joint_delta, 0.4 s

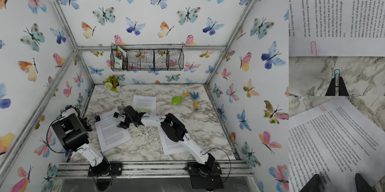R joints 56 148 111 -6 -20 -18, 317 258 15, 12 77 -63, 99 -14 2, 60. L joints 37 104 66 -57 10 101, 247 460 43, 4 -18 -98, -90 -44 5, 7. Camera -123 67 890, 63 -1 -78, -1 -100 0

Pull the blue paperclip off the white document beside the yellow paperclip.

R499513490482513496499 L494477475510511486496
